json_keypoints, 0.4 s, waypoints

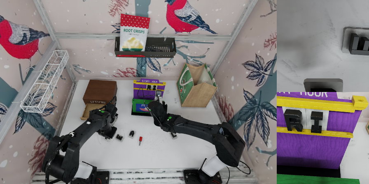R 382 -71 197, 92 -7 -37, -5 -100 7, 35. L 217 226 81, 3 3 -100, -40 -92 -4, 24. Camera -128 72 919, 63 -3 -78, -2 -100 2
{"right": {"points": [271.2, -62.4, 242.1, 383.6, -43.8, 195.2, 380.7, -98.8, 199.0]}, "left": {"points": [214.5, 222.0, 201.3, 208.7, 205.4, 80.6, 226.3, 245.7, 82.2]}}

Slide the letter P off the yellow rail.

{"right": {"points": [321.2, -54.6, 238.1, 440.4, -37.1, 212.1, 435.3, -93.3, 211.9]}, "left": {"points": [204.5, 228.8, 157.8, 179.8, 222.0, 39.3, 194.4, 252.2, 39.3]}}
